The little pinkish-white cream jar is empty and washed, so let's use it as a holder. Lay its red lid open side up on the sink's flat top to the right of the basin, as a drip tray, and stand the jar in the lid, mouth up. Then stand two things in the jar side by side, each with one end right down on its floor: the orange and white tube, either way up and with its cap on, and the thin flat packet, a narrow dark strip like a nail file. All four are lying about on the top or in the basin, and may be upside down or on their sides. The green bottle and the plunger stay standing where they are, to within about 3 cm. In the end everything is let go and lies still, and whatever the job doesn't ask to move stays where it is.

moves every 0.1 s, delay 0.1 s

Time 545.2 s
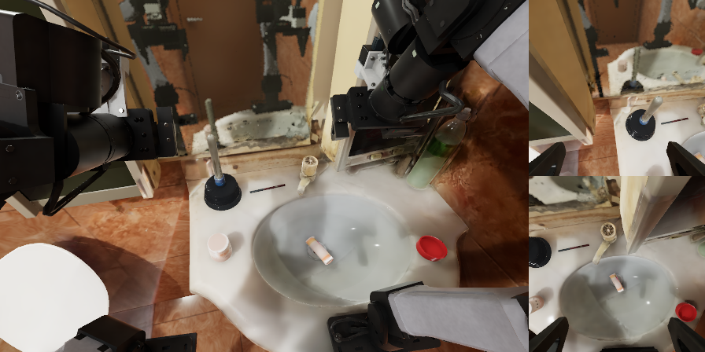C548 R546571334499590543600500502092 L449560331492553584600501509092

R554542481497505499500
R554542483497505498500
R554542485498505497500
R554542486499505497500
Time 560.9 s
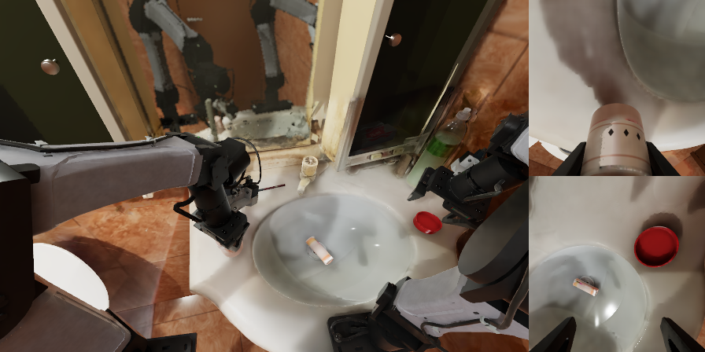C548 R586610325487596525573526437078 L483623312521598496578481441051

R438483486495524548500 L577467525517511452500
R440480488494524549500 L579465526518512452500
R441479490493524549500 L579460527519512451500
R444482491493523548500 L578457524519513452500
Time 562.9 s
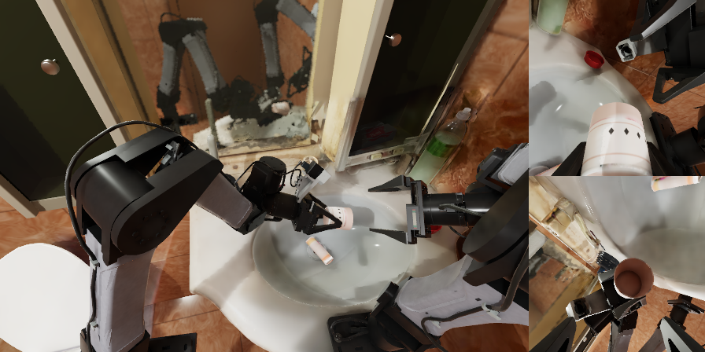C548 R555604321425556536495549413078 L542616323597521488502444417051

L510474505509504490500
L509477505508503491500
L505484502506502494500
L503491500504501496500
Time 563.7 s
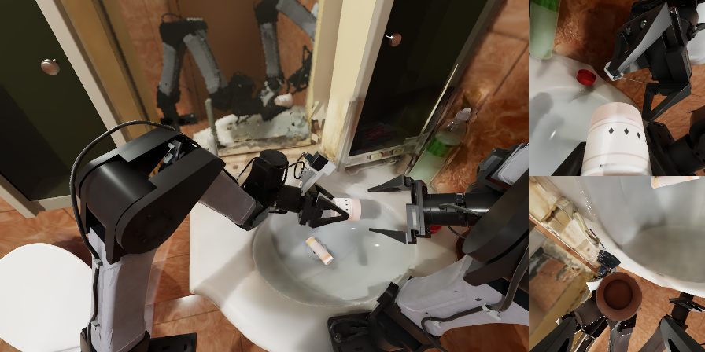C548 R555604321425556536494548413078 L545610324598513486494451413051

hold
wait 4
R497504506501502499500
R494508512501504499500
R489511514502504499495
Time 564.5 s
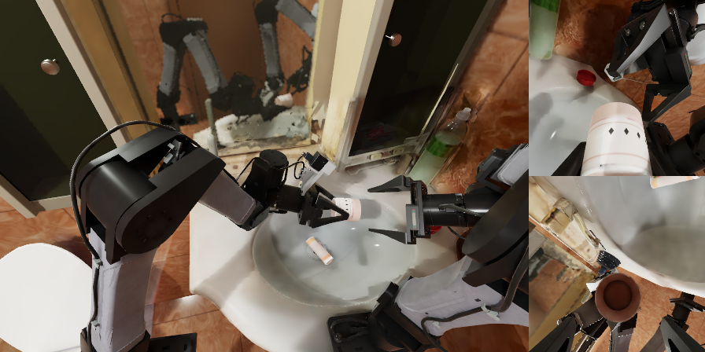C548 R554605321426557536493547412078 L545609324598513486494451413051

R485510516503503499495
R486509515503502499500
R487507514504501499500
R490506513504501500500
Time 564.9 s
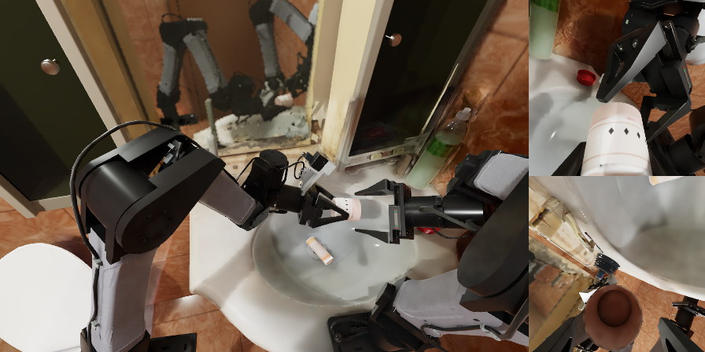C548 R548608323426557536493546411074 L545609324598513486494451413051

R491504511504501500500
R493502509504500500500
R494501508504499500500
R497500508504499500495
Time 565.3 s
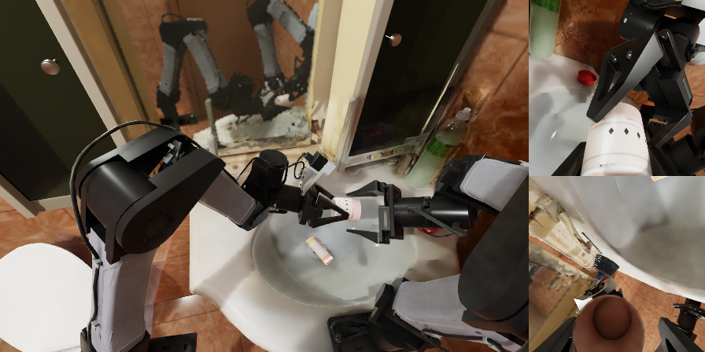C548 R545610323426557535493545411074 L545610324598513486495451413051

R498499507504499500495
R500499507504500500495
R499499506504500500495
R499499506504499500495
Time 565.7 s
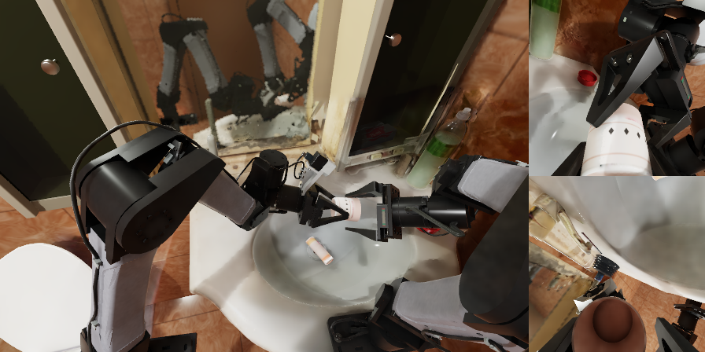C548 R545610324426557536492545411066 L545610324598513487495451413051

R499498505504499499500
R500498504503499499500
R500499503
R500499503
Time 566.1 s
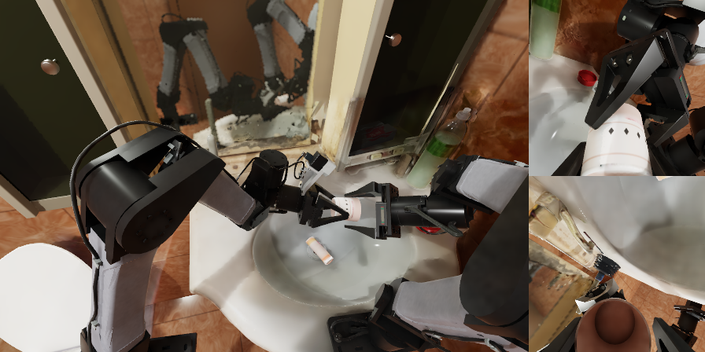C548 R545610325426557536493547412064 L545610324598513487495451413051

R500499502502500500495
R500499501501500500495
R501499500500500500495
R500500499500500500495
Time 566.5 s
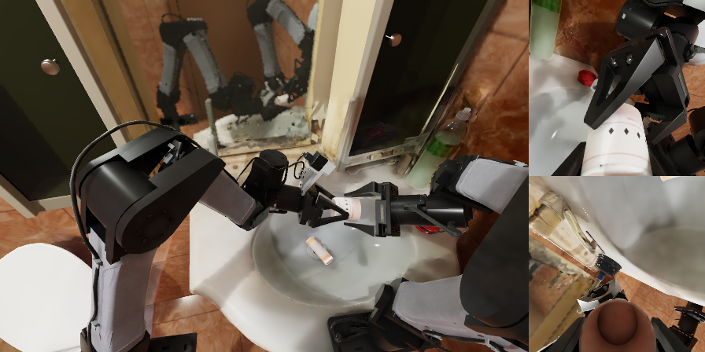C548 R545610325426556537493549413059 L545610324598513487495451413051

R500500500500500500495
R501500500500500500495
R501500499500500500495
R500500499500500500495
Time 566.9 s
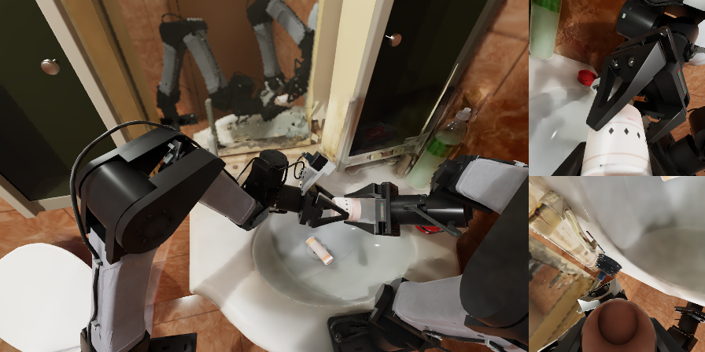C548 R545610325426556537493549413053 L545610324598513487495451413051

R500500499500500500495
R500500499499500500495
R500500499500500500507
hold
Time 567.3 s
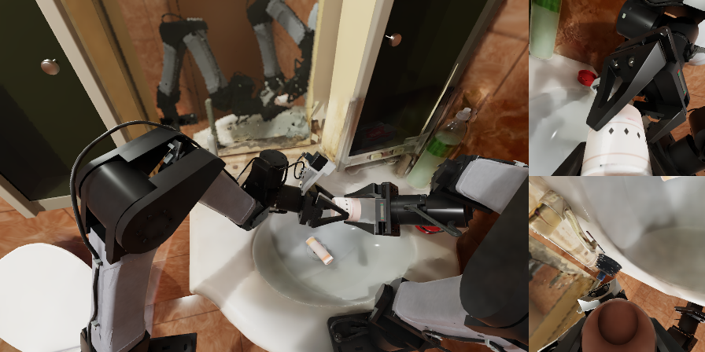C548 R545610325426556537493549413053 L545610324598513487495451413051

hold
hold
L500500500500500501520
L500500500500500501520
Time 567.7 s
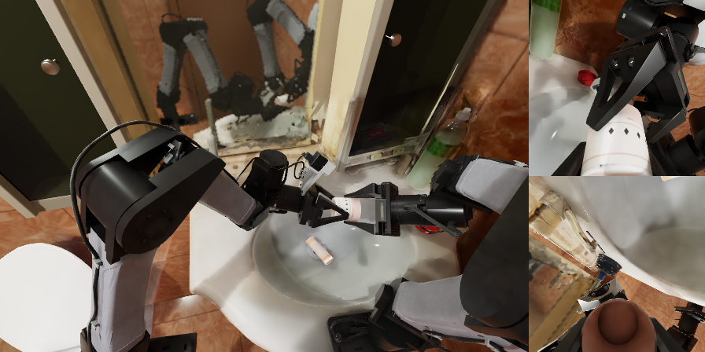C548 R545610325426556537493549413053 L545610324598513487495451413059

L500500500499500501512
hold
hold
L500498500
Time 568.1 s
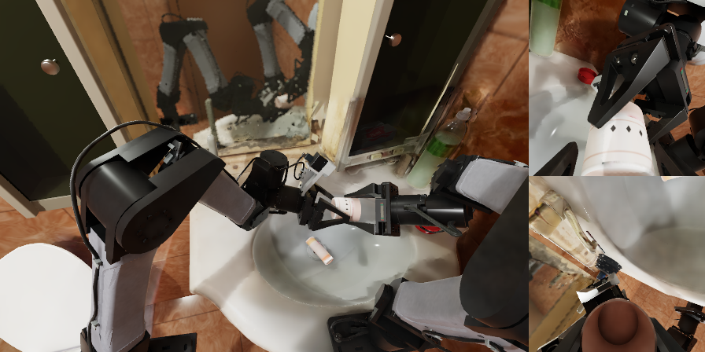C548 R545610325426556537494549413053 L545610324598514486495450414070

L491496500501502499500
L481495499502503499500
L468503502501501503500
L457509505500498507500
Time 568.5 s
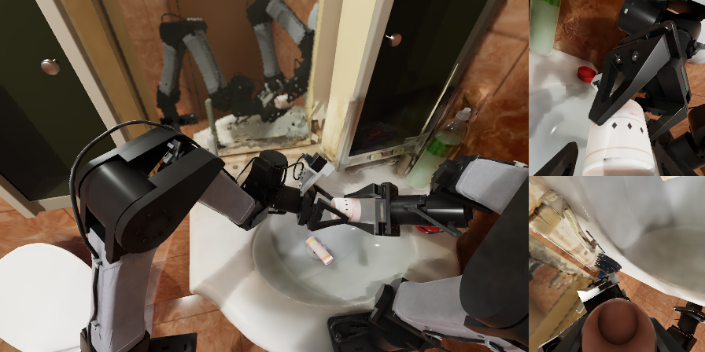C548 R545610325426556537494549413053 L542612324598515486496449414070

R509505500500499492500 L458508506502496511500
R519510500501497484500 L464505503505497514500
R533513502504495473500 L469505502506498516500
R545512505507494465500 L469508503507497518500
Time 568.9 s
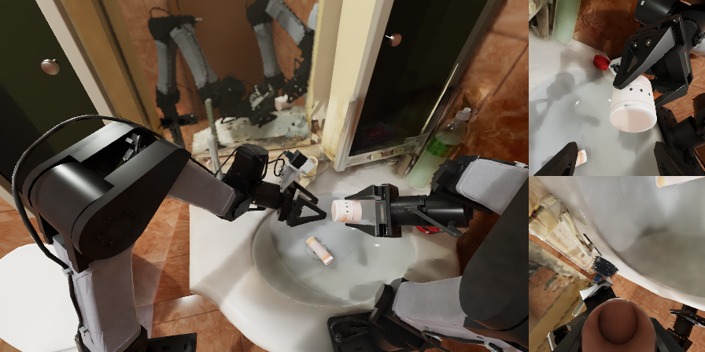C548 R547612324430562535500549413053 L531612327596527491506452412070

R557507511510493457500 L470507509507496519500
R566504516513492452500 L472503513508497518500
R572502519514491449500 L476497514508498516500
R576500520513491447500 L478495513508498514500
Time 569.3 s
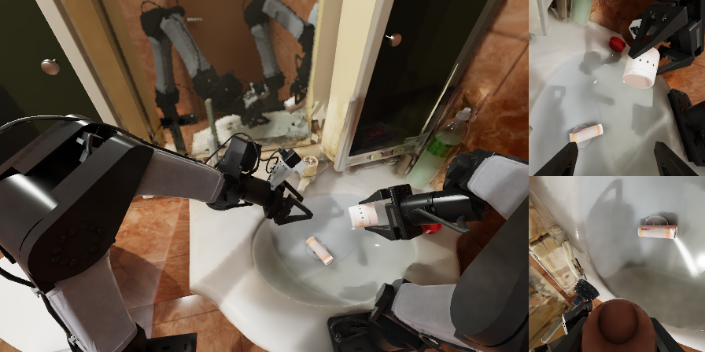C548 R559615324454581537525552418053 L524614331590544497517460410070

R579496521513491445500 L482493511507499510500
R582492523513491444500 L487490510506499507500
R584488524513492443500 L491489508505500503500
R584487524512493443500 L494488506504500501500
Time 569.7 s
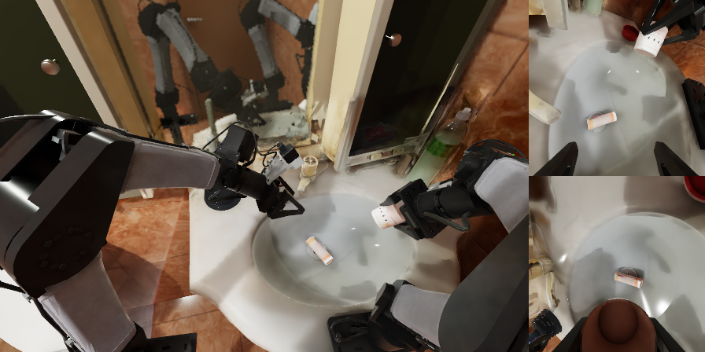C548 R576616327488590542555541428053 L520615333585552500521466409070

R579488520510494446500 L496488504503500500500
R575487517508495449500 L497488504503500499500
R568486516507497454500 L498486505503500498500
R562484515507499459500 L498486504504500498500
